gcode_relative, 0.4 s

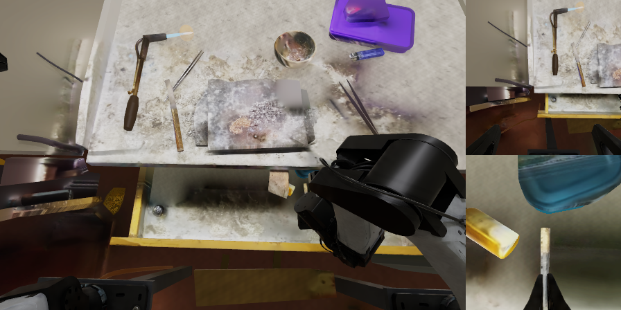R 229 -143 -199, 54 5 -84, 6 -100 -2, 6. L 269 354 315, 46 0 -89, 1 -100 1, 95. Camera 94 54 514, 36 3 -93, 3 -100 -2

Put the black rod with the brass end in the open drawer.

T1 G91 G1 X0.7 Y0.2 Z-0.1 A0.0 B0.0 C0.0 S0.0
